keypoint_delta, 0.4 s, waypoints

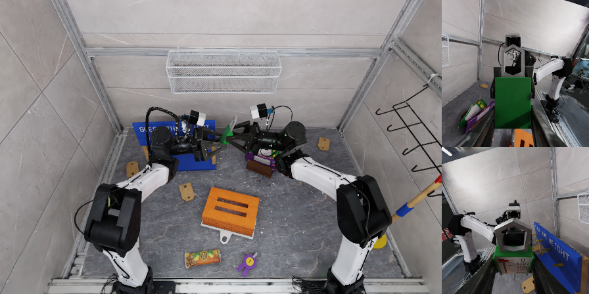R 32 532 496, -98 -19 2, -3 23 97, 48. L 8 558 489, 99 -11 5, 2 -22 -97, 48. Camera 891, 1 77 64, 100 -1 0

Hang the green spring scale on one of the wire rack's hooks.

R500500500499510542501490458 L500500500499509538501491462
